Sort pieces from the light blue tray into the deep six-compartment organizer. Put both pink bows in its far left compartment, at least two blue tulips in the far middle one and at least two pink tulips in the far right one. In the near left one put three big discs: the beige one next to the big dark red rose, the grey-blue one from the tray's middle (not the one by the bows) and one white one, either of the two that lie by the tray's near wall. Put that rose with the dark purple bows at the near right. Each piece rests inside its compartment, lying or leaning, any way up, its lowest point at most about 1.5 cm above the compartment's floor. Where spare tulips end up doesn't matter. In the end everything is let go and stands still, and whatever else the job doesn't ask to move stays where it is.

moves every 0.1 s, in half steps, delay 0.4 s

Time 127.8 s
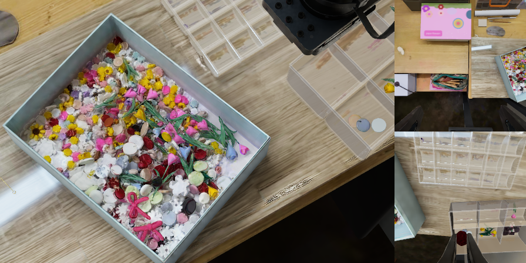C572 R532683339498600504579499561015 L431634274476589539585500552095

R574506486474502491500
R574506489473502489500
R588506494471504488500
R575506494474504488500
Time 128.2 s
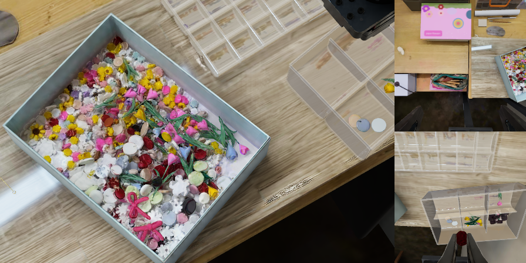C572 R544684341502600497582500557014 L431634274476589539585500552095

R569524492476502489500
R563540490474500491500
R564552491474502491500
R551546489476500492500
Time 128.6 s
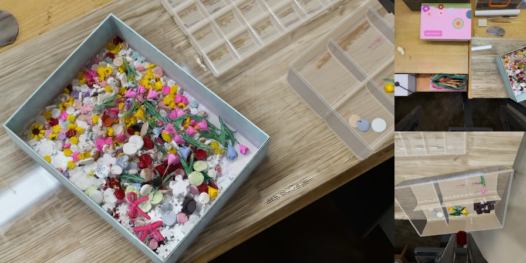C572 R556684342506599491585500552014 L431634274476589539585500552095

R528552483481498495500
R511552483484496498500
R505556481484496501500
R502554484484498501500
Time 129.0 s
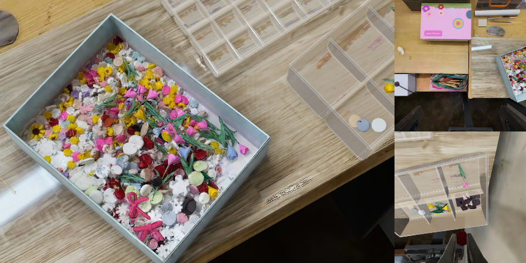C572 R565687344510598485587499549014 L431634274476589539585500552095

R503548487487498500500
R501536486487498500500
R502532484487498500500
R502532481486498499500
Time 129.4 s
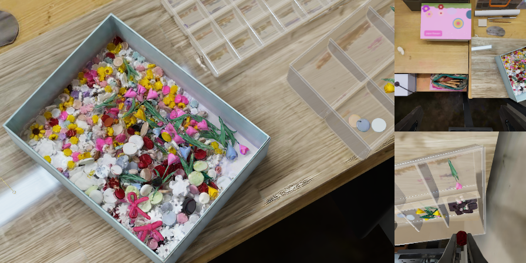C572 R567693344511598483587499550014 L431634274476589539585500552095

R504536478484498501500
R505532476483498499500
R505532476484498501500
R503530477484498501500
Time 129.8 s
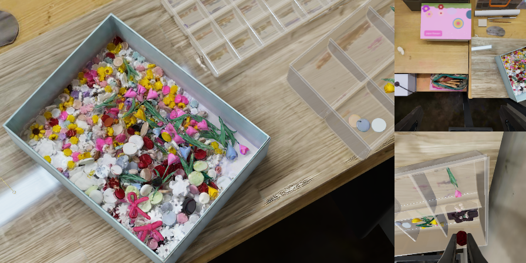C572 R567696345511598485587498550014 L431634274476589539585500552095

R503528477484498501514
R503524477483498499507
R503520477483498499500
R504518475483500499500
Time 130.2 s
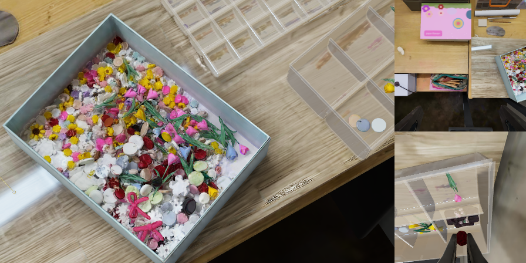C572 R567699345511598485587498550014 L431634274476589539585500552095

R504518475484500501500
R504516475484500501500
R504516475484500501500
R504516475483498499500
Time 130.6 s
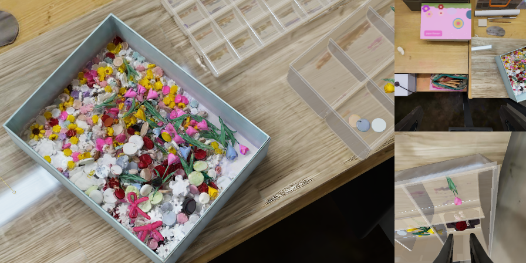C572 R567700345511598485587498550022 L431634274476589539585500552095

R502516474483498499500
R502516474483498499500
R504516475483500499500
R504516475483500499500
R504516475483500499500
R504516475483500499500
R504516475483500499500
R504516475483500499500
R503512477484498501500
R502504481490498500500
R500500487494500501500
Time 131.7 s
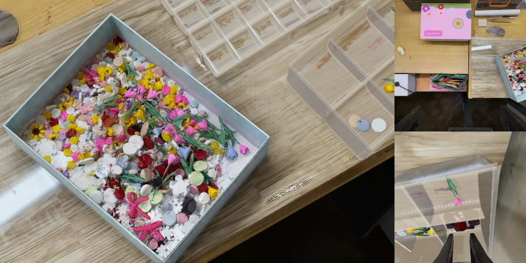C572 R567700345511598484587498550022 L431634274476589539585500552095

R500500490
R500500490
R500500490
R500500490
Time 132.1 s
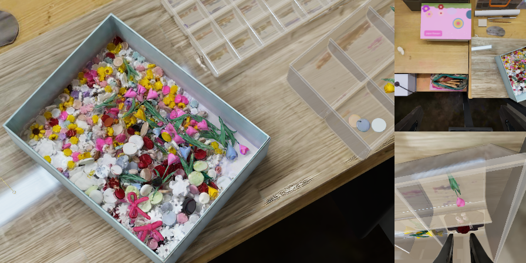C572 R568702343512597480586500551022 L431634274476589539585500552095

R500500490
R499500492
R499498494
hold
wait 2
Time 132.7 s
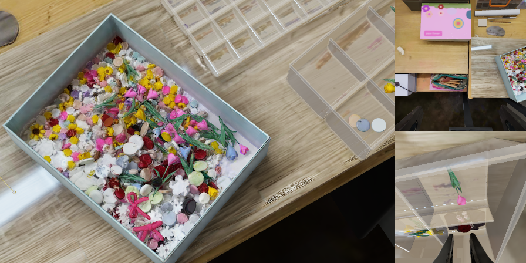C572 R568702342512597479586500551022 L431634274476589539585500552095

hold
R500488500
R499478502
R497448500
R495420506
R470412503512500504495
R447418490518500503495
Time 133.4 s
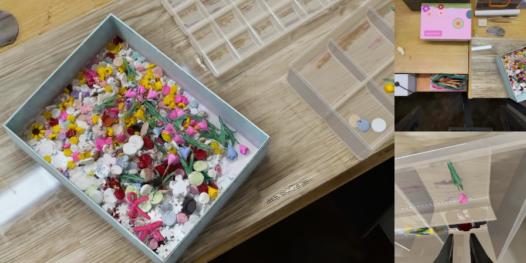C572 R568702341512597477586501551022 L431634274476589539585500552095

R435436476516502505495
R421460472516504505495
R418478473519508505500
R413490469521510506500
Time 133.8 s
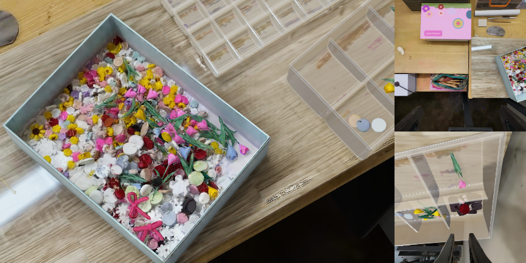C572 R567694341512597478586500551019 L431634274476589539585500552095

R437494484518510506500
R435494493522512507500
R426494494527512508500
R413494486530510507500
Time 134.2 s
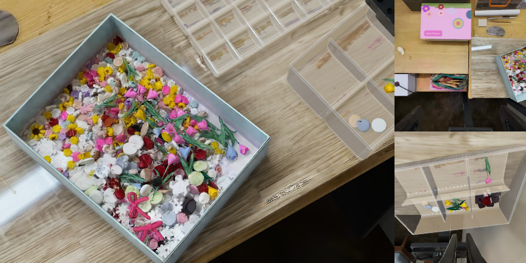C572 R555688336513598485584497554013 L431634274476589539585500552095

R431492495524508508500
R434490500527512508500
R430492499528514509500
R413492492531510509500
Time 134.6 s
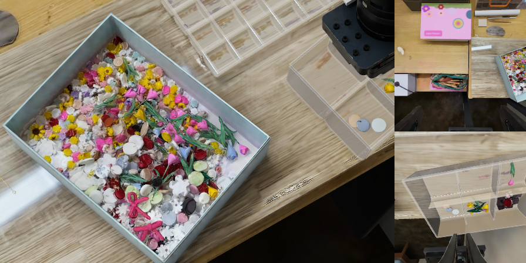C572 R545688330511599491585495553013 L431634274476589539585500552095

R431490498527510508500
R433490502527512508500
R428490503528514509500
R410490496533510510500
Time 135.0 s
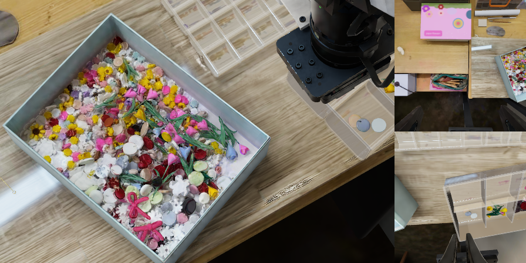C572 R534688326510599499585492552013 L431634274476589539585500552095

R422490503527508511500
R421498508527512511500
R420506509529512512500
R414510507532512511500
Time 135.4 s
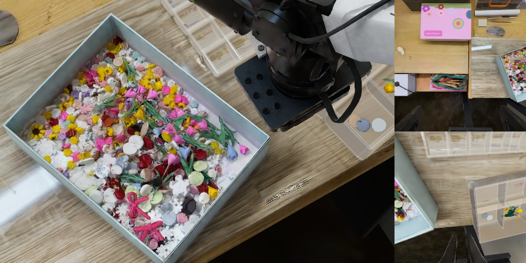C572 R525688321510599506585488551013 L431634274476589539585500552095

R424506507526508512500
R444510518523510513500
R459516527517510513500
R466522525514508511500
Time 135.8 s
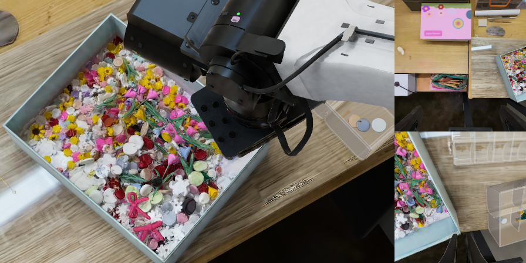C572 R517689319509599513586485550013 L431634274476589539585500552095

R474528521511506508500
R479526517511504506500
R481522515511504506500
R481512515512502507500
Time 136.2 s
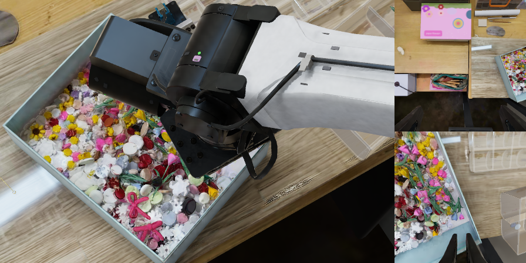C572 R510693317508598520586484548013 L431634274476589539585500552095

R481512515511502506500
R483514515511502506500
R482518514511502506500
R485518513509502504500
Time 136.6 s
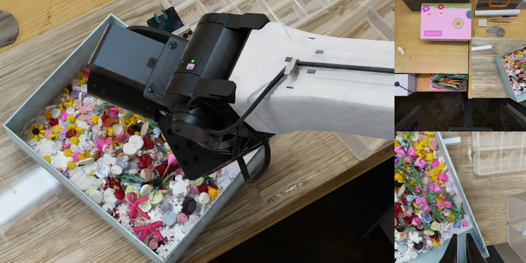C572 R509697317508598520587484547013 L431634274476589539585500552095

R482510514509502504500
R482504514510502507500
R483500512510502507500
R485500513510502507500
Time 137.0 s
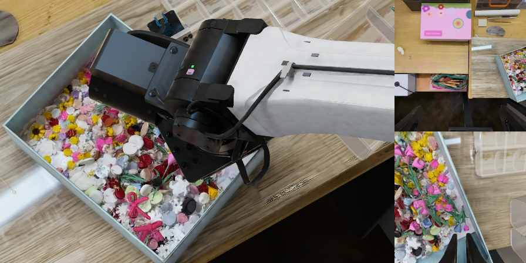C572 R509699317507598520587484546013 L431634274476589539585500552095

R485498513509502504500
R485498513509502504500
R485496513509502504500
R485496513509502504500
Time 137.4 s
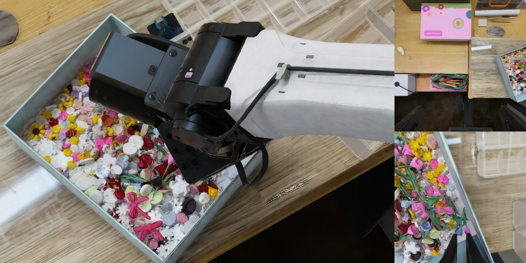C572 R509700317507598520587484546013 L431634274476589539585500552095

R485496513509502504500
R485496513509502504500
R485496513509502504500
R484498511508502506500
R486498509506502505500
R488498506
R492498504
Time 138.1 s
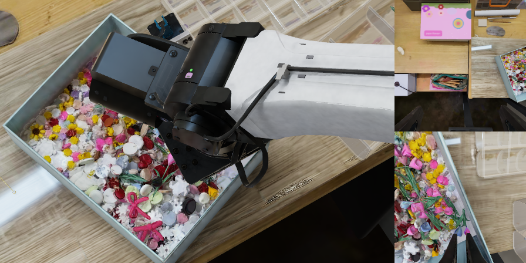C572 R509700318507597521587483546013 L431634274476589539585500552095

R492498504
R492498504
R492496504
R493496502
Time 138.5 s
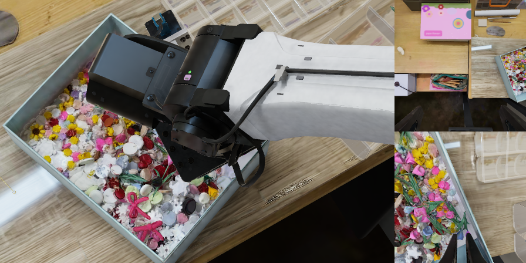C572 R508700319506597523588483545013 L431634274476589539585500552095

R493496502
R493496502
R493496502
R493496502
R493496502
R493496502
R495502504
R498508503498500499500
R502514501
R504516498496500495500
R503512500
R503508500
R503504500
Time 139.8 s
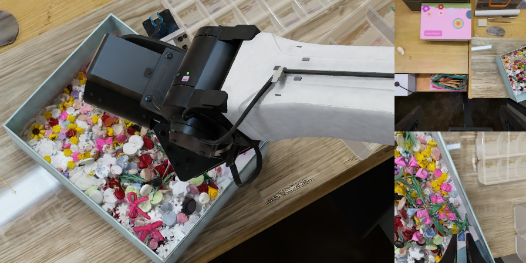C572 R507701319506597524588484545013 L431634274476589539585500552095

hold
R503506500497500498500
R504510498
R507514498496500495500
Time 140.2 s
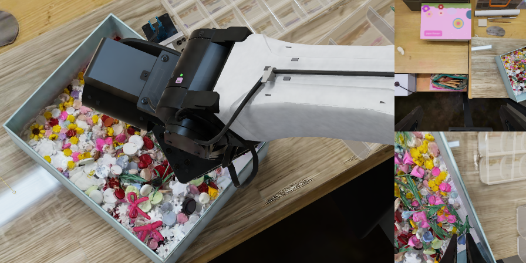C572 R508702319508597523588482545013 L431634274476589539585500552095

R508516496495500494500
R508518496495500494500
R508516496495500494500
R505512496495500496500
R505510496
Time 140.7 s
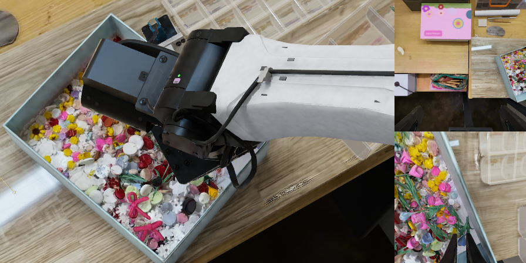C572 R508703319509597523587482545013 L431634274476589539585500552095

R504506498
R504506498
R505506496
R505506496
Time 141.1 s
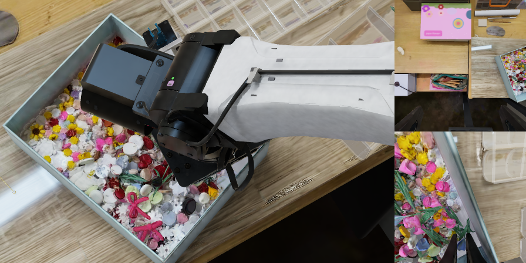C572 R508705318511597522587480545013 L431634274476589539585500552095

R505506496
R507506498
R505506496
R505506496
R505506496
R507506498
R507506498
R505506496
R505506496
R505506496
R505506496
R504506495
R504506495
R504504495
R505504496
R505504496
R504504495
R505504494
R504506495
R505506496
R505504496
R504502495497498498494
R504500495497498500494
R504500495
R502500497
R502500497
R502500497
R502500497
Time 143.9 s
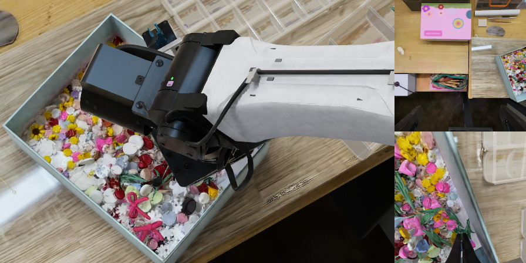C572 R508705319511597522587480545004 L431634274476589539585500552095

R504500495
R504500495
R502500494
R502500494
R504500495
R502500497
R504500495
R502500494
R502500494
R504500495
R502500497
R504500495
R502500494
R502500494
R504500495
R502500497
R504500495
R502500494
R502500494
R504500495
R500490497500500503500
R497480500501500506500
R494470501503500510500
R492460504506500512500
R492460504506500512500
R495468504506500509500
R499480502504500505500
R502484501
R502484501
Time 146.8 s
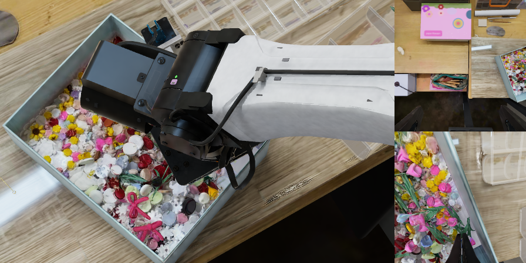C572 R507703319508597523587482545004 L431634274476589539585500552095

R502484501
R500484503
R500484503
R502484501
R502484501
R500484503
R502484501
R502484501
R502484501
R502484501
R500484503
R502486501
R504494501
R504498501
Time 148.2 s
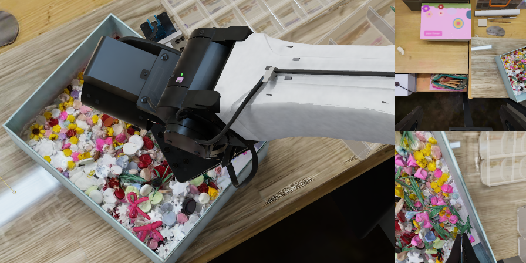C572 R507702319506597524588483545004 L431634274476589539585500552095

R504498501
R504498501
R504498501
R504498501
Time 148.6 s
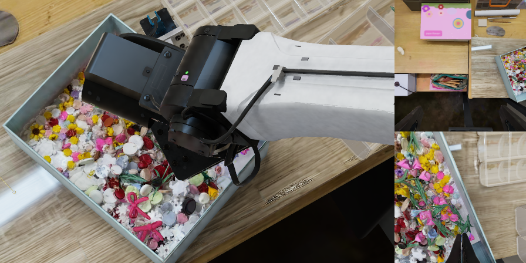C572 R507700319505597524588485545004 L431634274476589539585500552095

R504498501
R504498501
R504498501
hold
R504504501500500497509
R507510498498500496509
R506510499498500496506
R507516498496500495500
R510522497496500492500
R508520496496498492500
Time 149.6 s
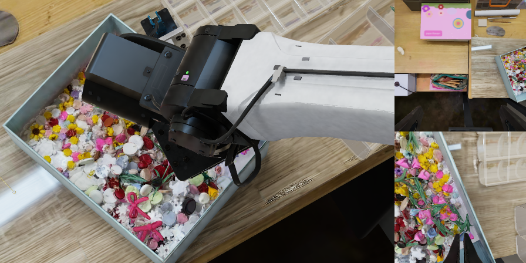C572 R507700319505597524588484545009 L431634274476589539585500552095

R509520494496498492500
R508520496496498492500
R508520496496500495500
R508520496496500495500
R506520495496500495500
R505520496496500495500
R505518496496500495500
R505518496496500495500
R505518496496500495500
R505518496496500495500
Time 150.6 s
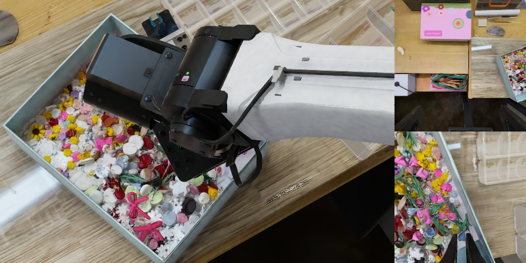C572 R507700319506597524588484545012 L431634274476589539585500552095

R505518496496500495500
R505518496
R502512497
R501506498
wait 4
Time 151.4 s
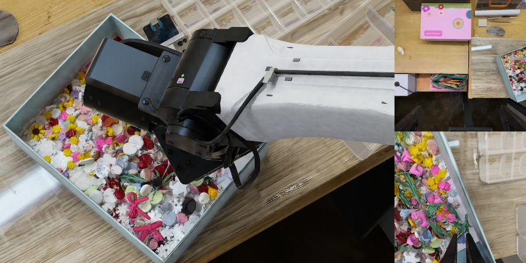C572 R508702319508597523587482545012 L431634274476589539585500552095

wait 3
R501508498498500499500
R503514500498500496500
R503512500
R506512499498500496500
R503510500498500496500
R503510500
R504512498
R503506500
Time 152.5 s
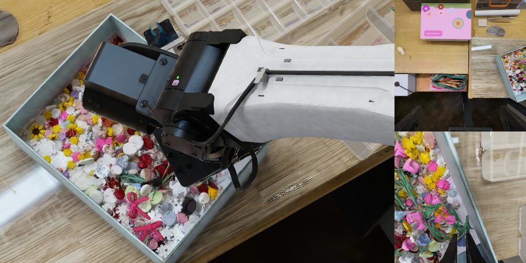C572 R508704318510597522587481545012 L431634274476589539585500552095

R503504500
R503506500
R503506500
R501506498
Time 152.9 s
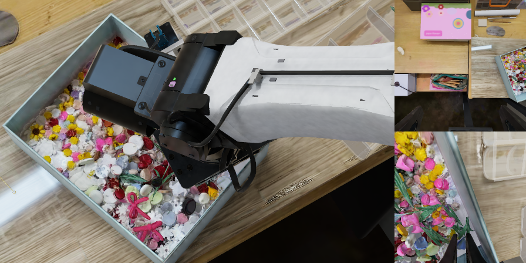C572 R509705318511597521587480546012 L431634274476589539585500552095

R501506498
R503506500
R501504498
R501504498
R503504500
R503504500
R501506498
R501506498
R501504498
R503506500
R503504500
R501506498
R501504498
R503506500
R501506498
R503506500
R503504500
R503506500
R501506498
R503504500
R500502500498500499493
R500500500500500500493
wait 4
R503498500497500498500
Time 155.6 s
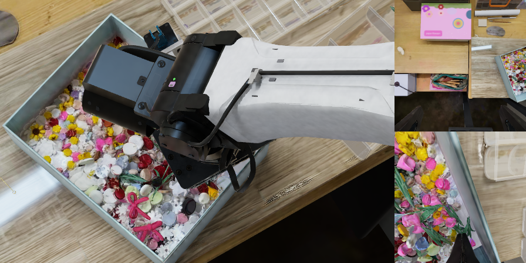C572 R509706318511597521587480546003 L431634274476589539585500552095

R504498498495500494500
R507498498492500491500
R508498496490500490500
R508498496490502490500
R509498494492502491500
R509496494493500492500
R509494494494500495500
R508484496494500495500
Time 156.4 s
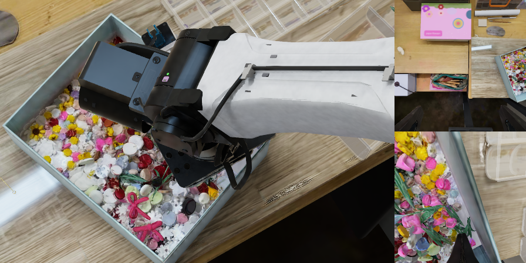C572 R509706318513597519586480546002 L431634274476589539585500552095

R506474495495500496500
R501458496497500498516
R496444495498500499516
R495448496494490501509
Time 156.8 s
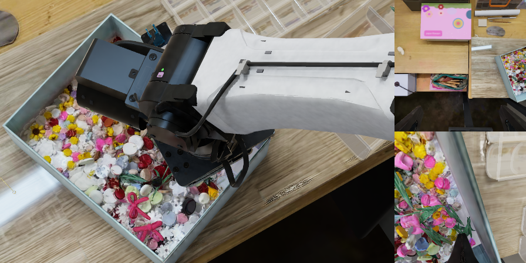C572 R509706318515597517586479546002 L431634274476589539585500552095

R496458495492480501500
R498468493484468501500
R496472495479460501500
R492472497478454503500
